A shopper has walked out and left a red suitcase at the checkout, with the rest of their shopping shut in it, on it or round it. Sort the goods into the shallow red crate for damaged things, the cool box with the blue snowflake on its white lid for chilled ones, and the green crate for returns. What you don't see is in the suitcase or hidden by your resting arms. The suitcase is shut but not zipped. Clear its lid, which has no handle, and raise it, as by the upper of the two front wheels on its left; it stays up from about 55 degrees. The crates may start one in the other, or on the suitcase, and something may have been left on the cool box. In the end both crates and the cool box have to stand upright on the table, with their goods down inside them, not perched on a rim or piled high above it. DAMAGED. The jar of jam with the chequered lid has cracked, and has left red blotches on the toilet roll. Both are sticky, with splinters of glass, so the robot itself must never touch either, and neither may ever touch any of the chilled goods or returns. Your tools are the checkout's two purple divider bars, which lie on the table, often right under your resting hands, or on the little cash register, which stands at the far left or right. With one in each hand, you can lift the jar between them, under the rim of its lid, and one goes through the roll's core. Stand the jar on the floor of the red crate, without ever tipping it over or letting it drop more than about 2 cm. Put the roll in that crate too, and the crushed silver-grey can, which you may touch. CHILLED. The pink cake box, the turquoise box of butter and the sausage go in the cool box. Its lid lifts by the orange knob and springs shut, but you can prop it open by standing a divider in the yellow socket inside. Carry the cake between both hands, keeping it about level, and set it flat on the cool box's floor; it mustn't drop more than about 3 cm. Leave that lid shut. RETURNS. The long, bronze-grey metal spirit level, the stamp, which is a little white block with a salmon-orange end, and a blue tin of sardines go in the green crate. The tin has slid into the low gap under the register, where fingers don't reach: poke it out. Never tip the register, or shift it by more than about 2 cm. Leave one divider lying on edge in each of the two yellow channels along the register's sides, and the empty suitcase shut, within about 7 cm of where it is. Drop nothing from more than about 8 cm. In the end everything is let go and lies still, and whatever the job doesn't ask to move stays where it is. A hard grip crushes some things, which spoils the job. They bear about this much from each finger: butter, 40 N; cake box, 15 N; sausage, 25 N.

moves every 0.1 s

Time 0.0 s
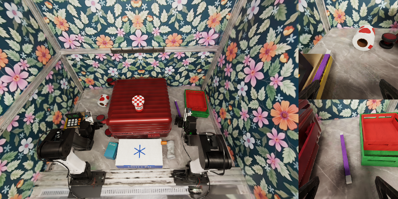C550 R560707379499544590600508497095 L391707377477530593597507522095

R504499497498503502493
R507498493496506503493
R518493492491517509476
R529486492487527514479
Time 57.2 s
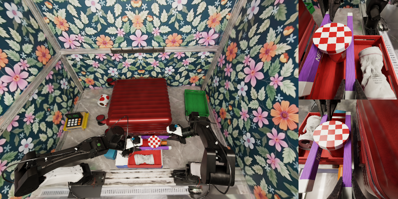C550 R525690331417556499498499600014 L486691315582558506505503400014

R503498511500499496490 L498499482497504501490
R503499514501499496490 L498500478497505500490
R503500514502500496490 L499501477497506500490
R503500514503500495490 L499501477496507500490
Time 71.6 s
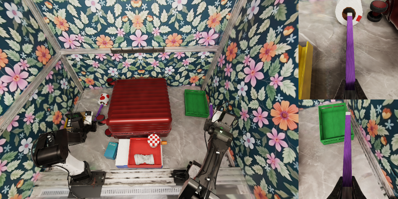C550 R589673346522571566595500468014 L392718376506558581600501492014

L499498511
L500497509
L499497506
L499497505
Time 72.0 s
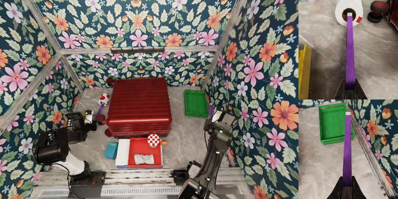C550 R589673346522571566595500468014 L393718378506558581600500492014

L498497505
L498497504
L499497504
L499497503
L499498502
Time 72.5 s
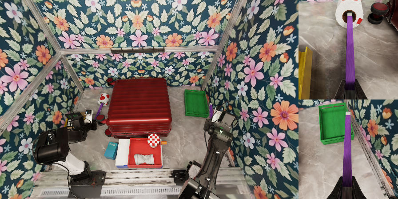C550 R589673346522571566595500468014 L392717379506558581600501492014

hold
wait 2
L500499502
L500499503
L501498507
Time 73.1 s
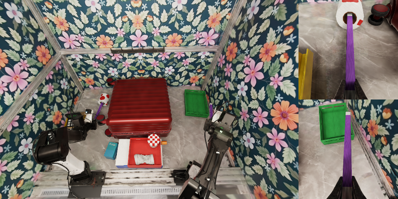C550 R589673346522571566595500468014 L392717380506557582600501492014

L501497510
L502497514
L502498515
L503501517
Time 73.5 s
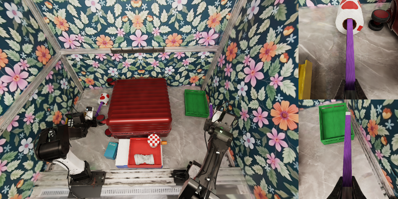C550 R589673346522571566595500468014 L392715385506557582600501492014

L503501519
L503502520
L502502520
L502503517
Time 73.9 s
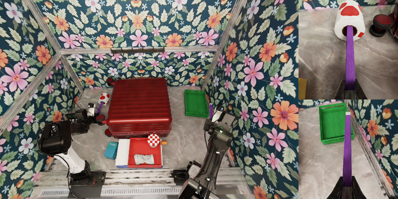C550 R589673346522571566595500468014 L393715392506557582600501491014

L501503514
L501503508
L501504505
L501503501
